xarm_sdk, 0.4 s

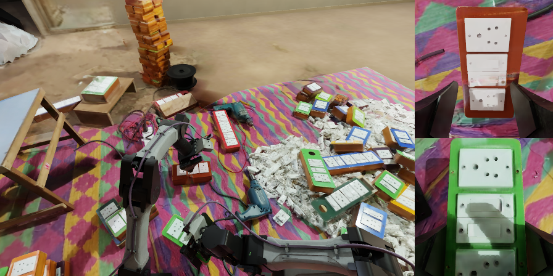R 112 58 90, 44 74 -50, 86 -51 1, 81. L 437 77 86, 6 -45 -89, -100 -9 -2, 69. Camera -112 1 816, 70 0 -72, -2 -100 -2
right.set_servo_cartesian([111.6, 57.8, 90.4, 179.2, -60.1, 60.1])
right.set_gripper_position(792)
left.set_servo_cartesian([437.3, 77.4, 86.1, -178.7, -26.8, -85.1])
left.set_gripper_position(673)

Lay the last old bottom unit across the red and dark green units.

right.set_servo_cartesian([111.8, 58.0, 90.6, 179.2, -60.1, 60.0])
right.set_gripper_position(639)
left.set_servo_cartesian([440.3, 77.3, 87.1, -177.0, -27.3, -85.9])
left.set_gripper_position(686)
